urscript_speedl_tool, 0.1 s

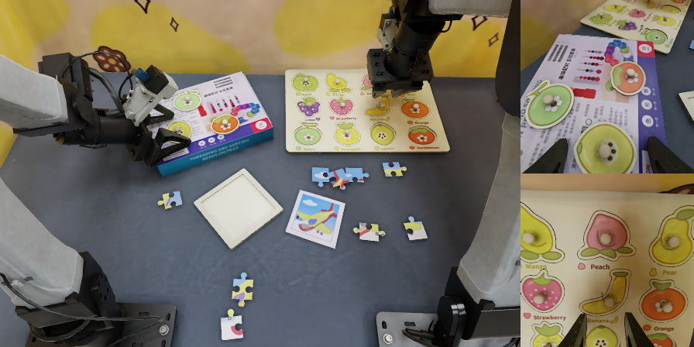R 224 513 509, 0 97 23, 100 0 3, 35. L -168 511 426, 72 56 41, 51 -1 -86, 73. Camera 564, -2 84 54, 100 3 0

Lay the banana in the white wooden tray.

speedl(in_tool([-0.014, 0.005, 0.053, -0.01, -0.01, 0.04]), a=5) # right
rq_move(155) # right
speedl(in_tool([0.098, -0.004, -0.066, 0.07, 0.06, 0.10]), a=5) # left
rq_move(49) # left
